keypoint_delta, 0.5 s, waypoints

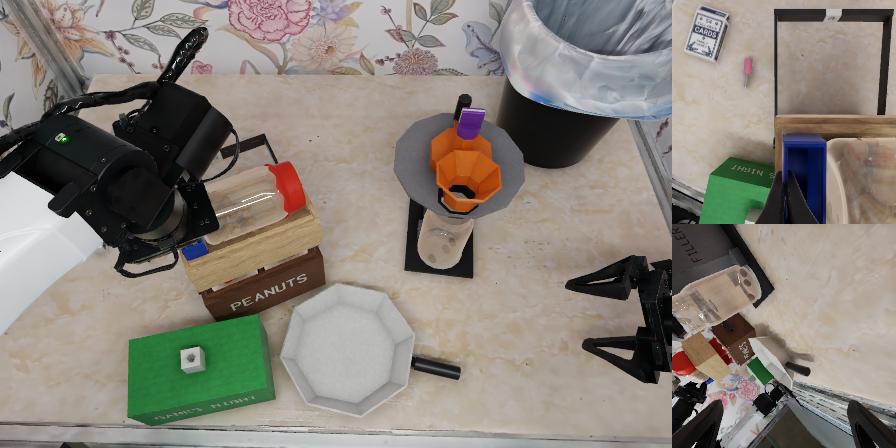R 306 589 206, -73 62 29, 35 70 -62, 92. L -205 493 287, -19 90 38, 91 2 41, 3. Camera 710, -2 86 51, 100 2 0

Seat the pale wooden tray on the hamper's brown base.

R500502500499493504499501498 L497522496499500500507501504
